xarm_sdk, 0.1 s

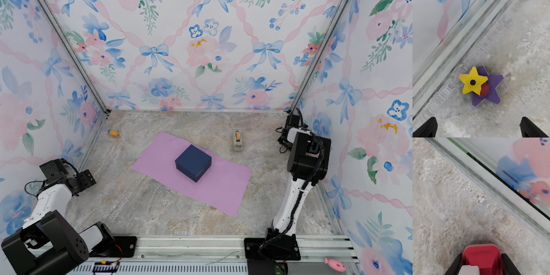R 480 -504 21, 36 -43 -83, -76 -65 1, 36. L 220 478 77, 46 35 -82, 61 -79 0, 84. Camera -115 -58 822, 62 0 -78, 1 -100 1
right.set_servo_cartesian([480.3, -504.2, 21.1, 179.0, -34.2, -48.6])
right.set_gripper_position(335)
left.set_servo_cartesian([219.7, 477.7, 77.1, 179.9, -35.0, 37.8])
left.set_gripper_position(778)

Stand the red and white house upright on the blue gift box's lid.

right.set_servo_cartesian([478.1, -489.7, 56.2, 179.5, -34.5, -47.0])
right.set_gripper_position(284)
left.set_servo_cartesian([222.2, 480.6, 76.1, 179.9, -35.1, 35.8])
left.set_gripper_position(776)
